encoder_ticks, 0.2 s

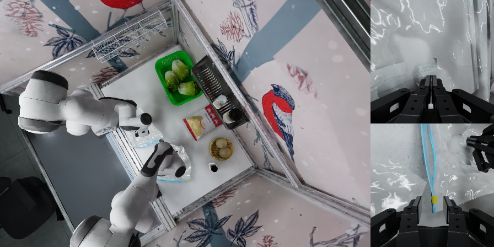R joints 21 -6 8 -163 75 142 101, 265 -62 91, -15 59 -79, 13 81 58, 30. L joints -37 2 -5 -166 -16 141 33, 146 141 26, -44 16 -88, -86 22 47, 1. Camera 430 -113 1177, 4 8 -100, 86 -51 0
2292,1982,2135,190,2902,3659,3199,30,1627,2067,1997,157,1869,3647,2423,1

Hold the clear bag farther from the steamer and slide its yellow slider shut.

2296,1987,2136,190,2941,3675,3161,30,1627,2076,1996,158,1867,3655,2425,0
